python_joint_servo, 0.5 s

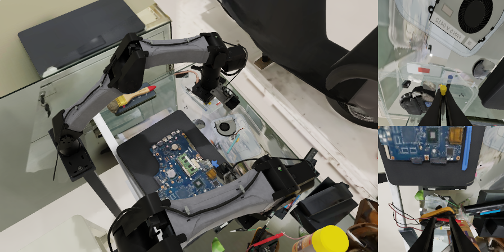R joints -7 98 83 -76 -5 -102, 305 -250 133, -2 10 -99, 100 8 -1, 28. L joints -12 143 130 -79 0 61, 466 133 37, -3 1 -100, -96 -29 3, 7. Camera 78 -343 872, 29 43 -85, 84 -55 0
right.servo_j([-0.127, 1.713, 1.455, -1.331, -0.082, -1.778])
right.gripper.move(0.028)
left.servo_j([-0.209, 2.496, 2.277, -1.374, 0.004, 1.058])
left.gripper.move(0.007)

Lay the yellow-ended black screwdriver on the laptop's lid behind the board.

right.gripper.move(0.027)
left.servo_j([-0.220, 2.334, 2.227, -1.354, 0.009, 1.089])
left.gripper.move(0.000)
